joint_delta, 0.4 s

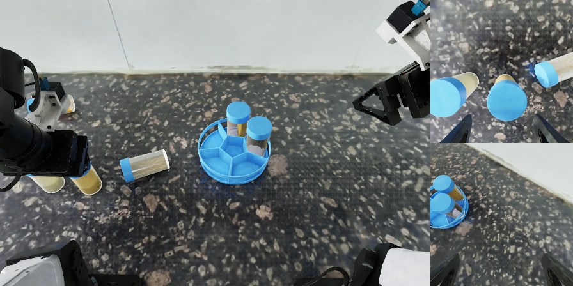R joints -27 72 64 -60 -36 -55, 285 -264 197, 54 39 -75, 58 -82 -1, 94. L joints 14 54 44 -61 3 13, 190 268 112, 31 3 -95, 1 -100 -2, 71. Camera -78 -1 547, 59 2 -81, 2 -100 -1

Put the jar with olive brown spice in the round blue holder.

R500500500500500500501 L481528439601511482501
